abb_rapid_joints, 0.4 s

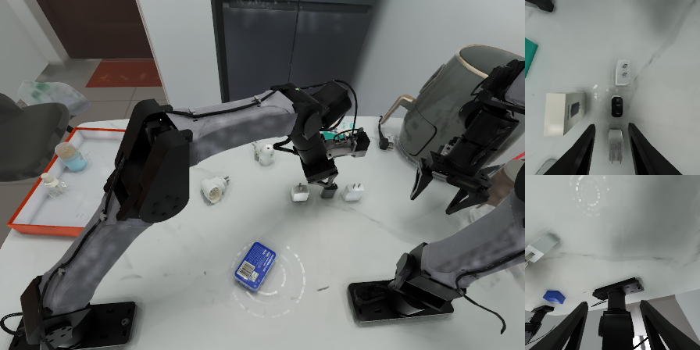R joints -31 88 67 -88 -1 0, 160 -400 126, -27 19 -94, -53 -85 -2, 70. L joints -58 142 131 -54 14 26, 272 -203 82, 1 -47 -88, -100 -3 0, 46. Camera -84 -2 563, 60 -8 -79, -9 -100 4
T_ROB_R: MoveAbsJ [-31.3,88.0,67.2,-87.7,-0.6,0.4], vmax, fine, tool0;
T_ROB_R: g_MoveTo 70.3;
T_ROB_L: MoveAbsJ [-58.2,141.5,130.9,-54.0,14.0,26.2], vmax, fine, tool0;
T_ROB_L: g_MoveTo 46.4;

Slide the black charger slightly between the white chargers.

T_ROB_R: g_MoveTo 70.0;
T_ROB_L: MoveAbsJ [-58.6,141.3,131.1,-53.7,15.0,26.9], vmax, fine, tool0;
T_ROB_L: g_MoveTo 46.5;
